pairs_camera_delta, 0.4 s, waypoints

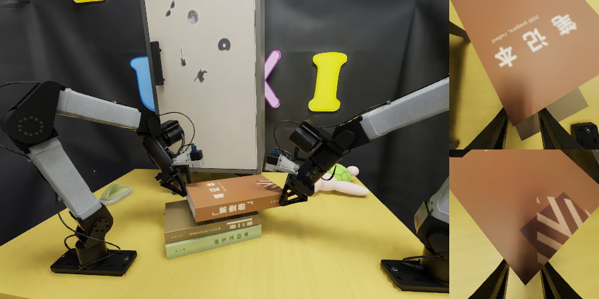R 173 141 608, -50 73 45, 39 -28 88, 46. L -121 126 657, 54 83 12, -19 26 -95, 45. Camera 414, -5 -96 -26

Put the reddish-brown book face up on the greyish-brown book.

R: position x=-90 y=-27 z=-15 rotation rx=+0.2 ry=-3.8 rz=+6.7 grip=-2 | L: position x=-33 y=-11 z=-8 rotation rx=-1.0 ry=+6.4 rz=-7.8 grip=-1
